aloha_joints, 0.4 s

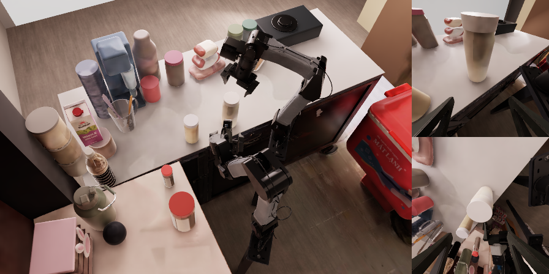R joints -5 76 89 -93 -1 103, 223 -239 249, 18 -1 -98, -94 31 -17, 92. L joints -42 96 34 33 40 15, 217 -123 90, 6 -92 -38, -99 -10 8, 91. Camera 125 590 1209, 14 -51 -85, -96 -26 0
[-0.739, 1.677, 0.588, 0.577, 0.700, 0.261, 0.99, -0.089, 1.322, 1.556, -1.623, -0.010, 1.795, 1.00]

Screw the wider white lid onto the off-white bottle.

[-0.732, 1.607, 0.620, 0.505, 0.731, 0.313, 1.00, -0.089, 1.295, 1.530, -1.623, -0.004, 1.793, 1.00]
